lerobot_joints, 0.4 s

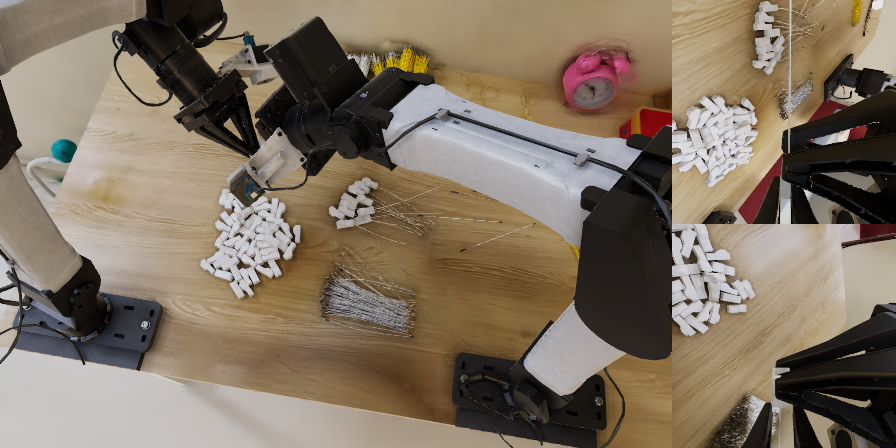R joints 55 99 74 -25 -6 -97, 251 83 157, 29 60 -75, 33 67 66, 17. L joints -18 103 79 -81 48 11, 229 107 157, -39 -66 -65, -20 -62 75, 9. Camera -102 -63 704, 40 6 -91, 16 -99 0
{"right_j1.pos": 55.3, "right_j2.pos": 98.6, "right_j3.pos": 74.2, "right_j4.pos": -24.7, "right_j5.pos": -5.6, "right_j6.pos": -96.5, "right_grip.pos": 18, "left_j1.pos": -17.6, "left_j2.pos": 102.7, "left_j3.pos": 79.3, "left_j4.pos": -81.2, "left_j5.pos": 47.9, "left_j6.pos": 11.1, "left_grip.pos": 9}

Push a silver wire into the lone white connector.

{"right_j1.pos": 50.1, "right_j2.pos": 92.5, "right_j3.pos": 76.4, "right_j4.pos": -37.3, "right_j5.pos": -5.2, "right_j6.pos": -96.2, "right_grip.pos": 18, "left_j1.pos": -18.1, "left_j2.pos": 103.4, "left_j3.pos": 80.2, "left_j4.pos": -80.8, "left_j5.pos": 44.9, "left_j6.pos": 12.5, "left_grip.pos": 0}
